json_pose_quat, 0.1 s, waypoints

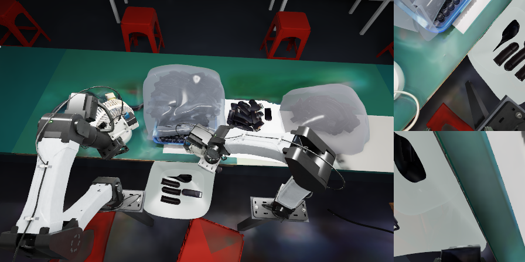R 151 -34 49, 5 10 -99, 91 -42 0, 27. L 137 260 212, 26 -31 -91, -75 -66 0, 41. Camera -154 9 842, 50 1 -87, 5 -100 2
{"right": {"position": [0.151, -0.034, 0.049], "rotation": [0.029, -0.841, -0.538, -0.049], "gripper": 0.027}, "left": {"position": [0.137, 0.260, 0.212], "rotation": [0.086, 0.891, -0.405, 0.187], "gripper": 0.041}}

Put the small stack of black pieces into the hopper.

{"right": {"position": [0.138, 0.001, 0.064], "rotation": [0.052, -0.838, -0.537, -0.082], "gripper": 0.022}, "left": {"rotation": [0.089, 0.890, -0.407, 0.185]}}
